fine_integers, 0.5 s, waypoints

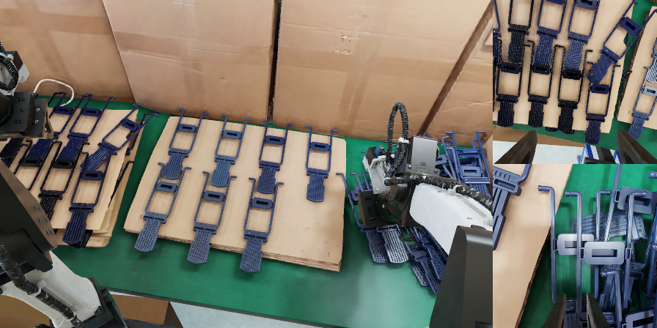R 316 -223 53, 42 11 -90, 31 -95 3, 20. L 261 422 230, 32 7 -94, 23 -97 1, 76. Camera -111 -32 728, 59 10 -80, 16 -99 0
31566,-22304,5265,-29881,-4790,-6816,2030,26083,42154,22972,-30482,-3566,-5173,7632

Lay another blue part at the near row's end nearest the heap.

32055,-22640,3825,-29909,-4720,-6974,2054,26110,42157,22977,-30487,-3560,-5200,7644
